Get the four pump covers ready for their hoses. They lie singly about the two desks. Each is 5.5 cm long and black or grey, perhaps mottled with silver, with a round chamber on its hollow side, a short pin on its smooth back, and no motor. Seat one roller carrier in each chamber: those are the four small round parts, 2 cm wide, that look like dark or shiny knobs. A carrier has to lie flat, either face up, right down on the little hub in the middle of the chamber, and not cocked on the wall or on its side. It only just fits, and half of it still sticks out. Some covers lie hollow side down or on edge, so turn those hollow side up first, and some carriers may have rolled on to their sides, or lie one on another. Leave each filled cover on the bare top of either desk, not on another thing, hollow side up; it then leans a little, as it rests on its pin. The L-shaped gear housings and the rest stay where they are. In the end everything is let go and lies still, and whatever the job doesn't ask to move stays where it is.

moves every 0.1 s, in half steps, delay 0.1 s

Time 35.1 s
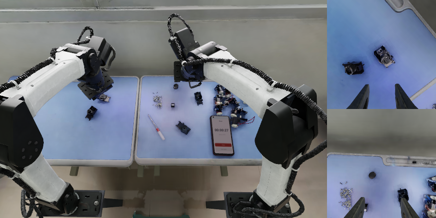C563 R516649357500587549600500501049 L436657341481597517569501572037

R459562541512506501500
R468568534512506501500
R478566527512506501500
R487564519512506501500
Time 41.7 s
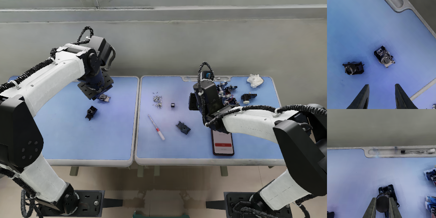C563 R530667347493565576600509501018 L436657341481597517569501572037

R500492502
R500492502
R500492500
R500494500
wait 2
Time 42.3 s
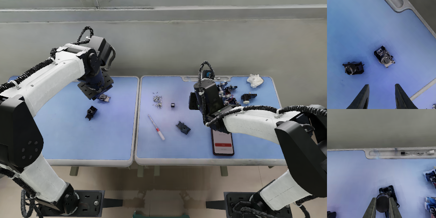C563 R530666347493564577599510501018 L436657341481597517569501572037

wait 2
R506508500496500498490
R510514499
R512518499494502496490
R512522497494502496490
R508524497494502496490
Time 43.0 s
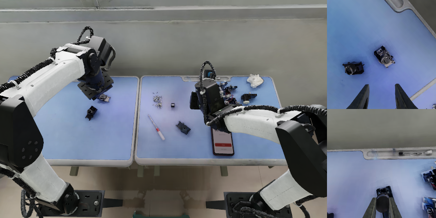C563 R531666348494564576600510500018 L436657341481597517569501572037

R506526496492502495490
R506530494492500495490
R506532494490500495490
R506536494490500493490
R505540492490500493490
R503542492488500493490
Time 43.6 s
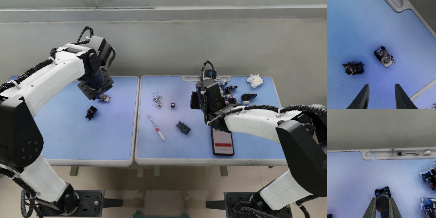C563 R532666348494564576599510499018 L436657341481597517569501572037

R505544492488500493490
R505542492488500493490
R503540492490500493490
R503538492490500493490
R503538492490500493490
R503538492490500493490
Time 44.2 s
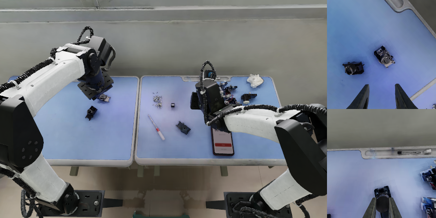C563 R532668348495565576600509499018 L436657341481597517569501572037

R502530494492500495490
R502516496
R500504498
hold
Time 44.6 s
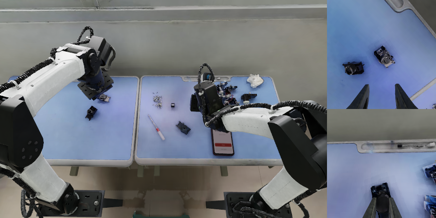C563 R532671347496568574600507499018 L436657341481597517569501572037

hold
R500502498498500498514
R500502498498500498512
R500502498498500498509
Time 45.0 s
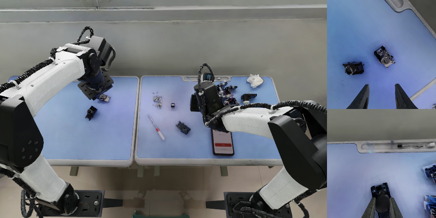C563 R532671347496568574600507499025 L436657341481597517569501572037

hold
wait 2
R502494498500500500507
R502486496502500500507
R502476494506500502505
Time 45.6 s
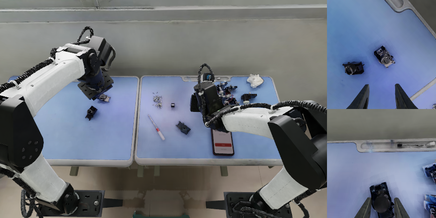C563 R533672347496568573600507499034 L436657341481597517569501572037

R502464494510500505500
R509454485502506504500
R516444475492510503500
R515440461480518505500
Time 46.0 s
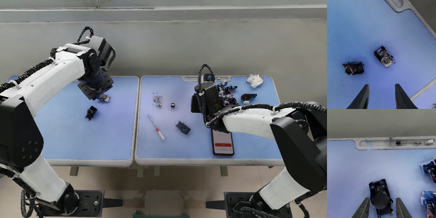C563 R534671345497570572600506498037 L436657341481597517569501572037

R509440455472524506500
R498450442466530506506
R491462425462532505506
R488472417458532505510
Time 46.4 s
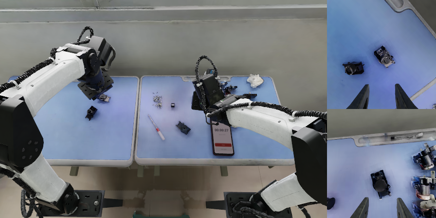C563 R533664340501579561599507489041 L436657341481597517569501572037

R488474415456534505507
R486476419455536507510
R480484418453536509507
R474502414449534510511
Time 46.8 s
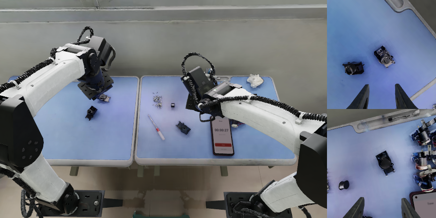C563 R529658332506588546597507475053 L436657341481597517569501572037

R472508412445534510507
R470512412445534512510
R466512415447534514507
R465524421447532516511
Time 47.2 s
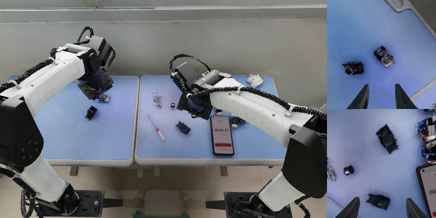C563 R523659324505596526592506461066 L436657341481597517569501572037

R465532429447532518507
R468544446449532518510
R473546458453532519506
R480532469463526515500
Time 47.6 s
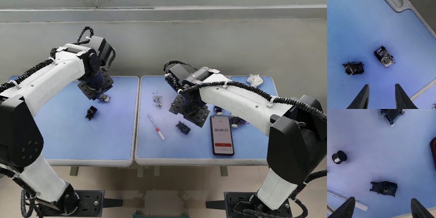C563 R517665317499600505586503449079 L436657341481597517569501572037

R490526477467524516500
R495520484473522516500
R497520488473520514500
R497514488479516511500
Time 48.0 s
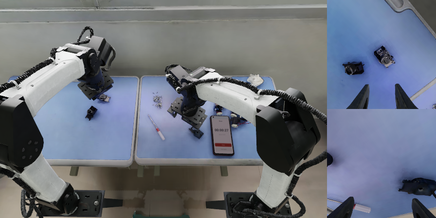C563 R515670315493599492581501442081 L436657341481597517569501572037

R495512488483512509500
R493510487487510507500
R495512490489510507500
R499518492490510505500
